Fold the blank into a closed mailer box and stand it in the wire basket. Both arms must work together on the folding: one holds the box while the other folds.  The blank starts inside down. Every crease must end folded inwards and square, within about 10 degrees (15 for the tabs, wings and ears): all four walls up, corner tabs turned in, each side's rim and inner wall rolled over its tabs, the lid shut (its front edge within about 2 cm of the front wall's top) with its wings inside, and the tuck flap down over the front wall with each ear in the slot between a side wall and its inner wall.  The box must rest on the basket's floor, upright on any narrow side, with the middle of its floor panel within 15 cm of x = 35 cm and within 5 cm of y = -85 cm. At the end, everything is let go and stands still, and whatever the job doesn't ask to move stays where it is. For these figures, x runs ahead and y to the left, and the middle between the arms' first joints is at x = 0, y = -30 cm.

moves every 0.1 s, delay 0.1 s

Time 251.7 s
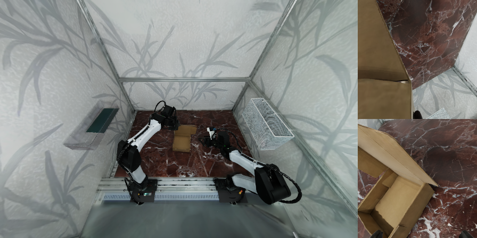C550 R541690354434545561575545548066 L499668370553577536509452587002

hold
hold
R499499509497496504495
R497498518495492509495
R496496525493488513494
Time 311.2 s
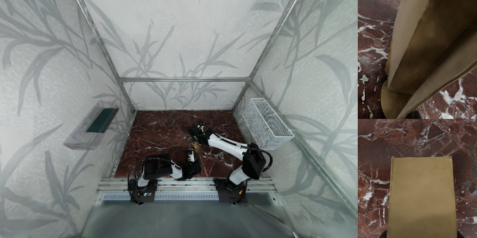C550 R536689356512580559598499482051 L529711328542536583587458474000

L495484512502518495500
L505481514502518494500
L513478515502518494500
L519478512502514494500
L520480510503511495500
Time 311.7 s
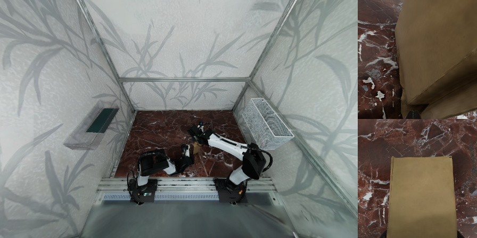C550 R536689356512580559598499482051 L526711335554537575582457463000

L518480503503508495500
L515480500503505494500
L508483486503504495500
L504483475503503495500
L502483476503502495500
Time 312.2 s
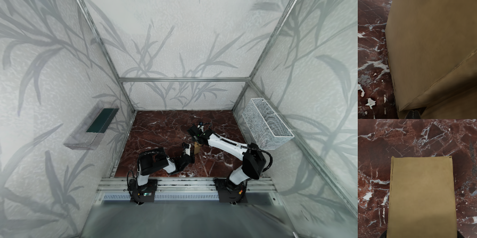C550 R536689356512580559598499482051 L528710332558537572580457458000

L496483479502501494500
L492483487502498494500
L489485488502498494500
L492485489502498494500
L494486491502499494500
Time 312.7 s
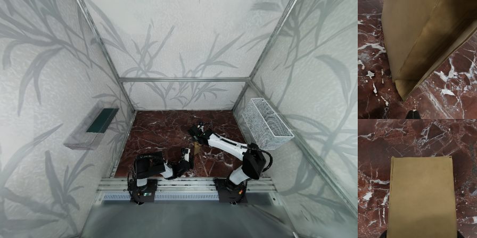C550 R536689356512580559598499482051 L524710323559537572579458456000

L496485493501499494500
L497485494501499494500
L498485494501499494500
L497488494501499495500
L497489495501499495500
